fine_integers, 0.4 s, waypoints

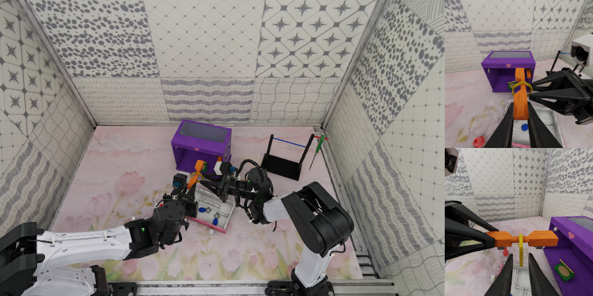R 310 -6 188, 29 96 -1, 96 -29 -1, 24. L 270 40 210, 93 -26 -24, -27 -96 0, 21. Camera -117 -56 884, 63 -1 -78, -1 -100 1
31035,-555,18769,-14355,-10518,-14106,2369,26997,3988,21003,23299,-3169,18174,2076

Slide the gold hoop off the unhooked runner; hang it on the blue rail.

31033,-555,18691,-14379,-10522,-14083,2031,27008,4007,21001,23299,-3178,18167,0
